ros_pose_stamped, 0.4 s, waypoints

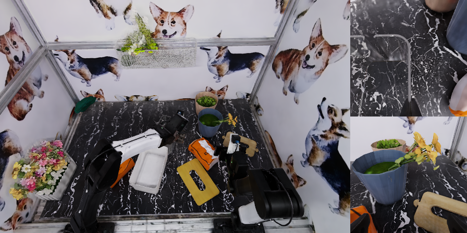R 346 -311 115, 98 -5 -20, -6 -100 -4, 93. L 420 -66 110, 64 -18 -75, -35 -94 -7, 2. Camera -128 -48 882, 65 -1 -76, -3 -100 -1
right_pose: {position: {x: 0.3464, y: -0.3110, z: 0.1152}, orientation: {x: 0.775, y: -0.037, z: 0.631, w: 0.005}}
right_gripper: {position: 0.0928}
left_pose: {position: {x: 0.4195, y: -0.0660, z: 0.1100}, orientation: {x: 0.918, y: -0.177, z: 0.354, w: 0.030}}
left_gripper: {position: 0.0025}

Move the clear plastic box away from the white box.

left_pose: {position: {x: 0.4391, y: -0.0553, z: 0.1444}, orientation: {x: 0.882, y: -0.353, z: 0.302, w: 0.081}}
left_gripper: {position: 0.0000}
